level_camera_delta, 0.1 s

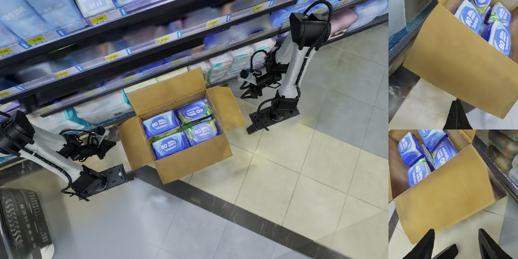R 243 1056 379, -71 67 -21, 7 37 93, 56. L -397 1079 123, 67 67 32, 68 -38 -62, 0. Camera 1251, 0 98 18, 100 0 0

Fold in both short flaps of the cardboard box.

R510544506500499510457 L488542497507502493500
